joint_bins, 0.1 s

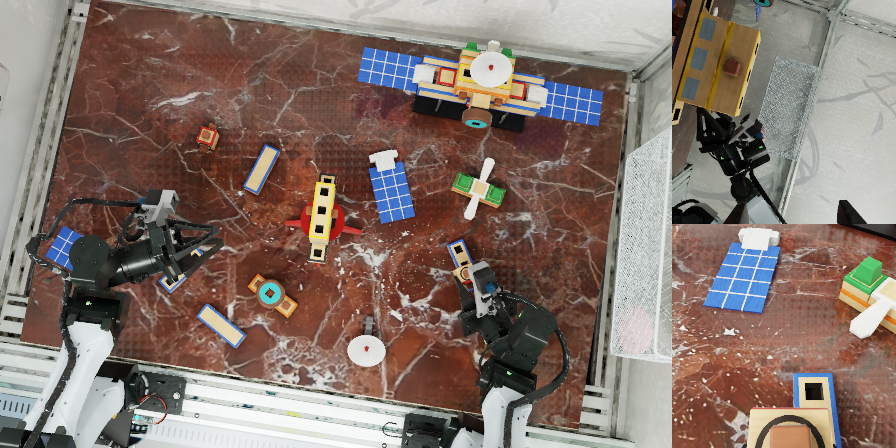R joints -16 66 15 11 -39 -29, 286 -275 77, 74 45 -50, 51 -86 0, 31. L joints 1 61 24 29 65 -102, 270 159 238, 44 -89 -5, 30 10 95, 39. Camera 126 -62 1361, 17 3 -98, 15 -99 0

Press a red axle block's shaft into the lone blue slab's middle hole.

128 139 130 138 128 128 0 128 128 128 128 128 128 104
